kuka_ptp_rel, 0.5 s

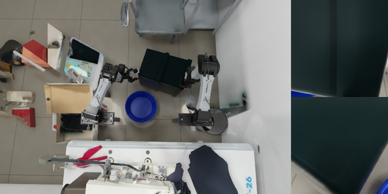R joints 167 196 105 38 46 43, -399 -88 369, -23 79 -56, 95 30 2, 66. L joints 177 161 61 11 -10 14, -297 300 440, -4 -16 -99, 29 94 -17, 0. Camera 18 -6 1705, -16 0 -99, -2 100 0

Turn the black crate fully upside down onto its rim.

R: PTP_REL {A1 -0.06, A2 0.17, A3 0.29, A4 -0.06, A5 -0.05, A6 -0.06}
R: GRIP(66.9)
L: PTP_REL {A1 0.00, A2 0.24, A3 0.12, A4 -0.10, A5 0.43, A6 -0.08}
